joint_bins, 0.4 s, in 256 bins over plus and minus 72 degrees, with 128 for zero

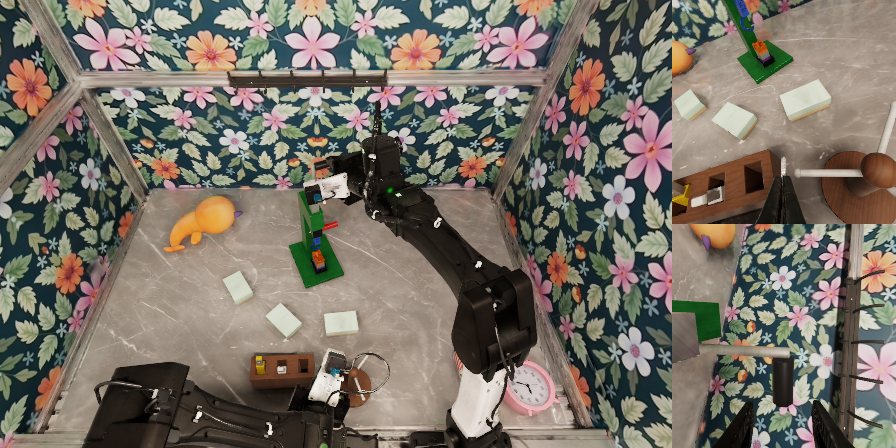R joints 23 104 95 -11 -13 -90, 501 -52 321, 75 56 -34, 32 14 94, 40. L joints -95 108 68 -52 -61 -75, 124 -28 117, 88 -5 -47, -19 -94 -27, 2. Camera -125 -60 885, 64 0 -77, -1 -100 -1

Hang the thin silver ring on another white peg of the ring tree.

128 128 128 128 128 128 109 128 131 131 127 128 127 0
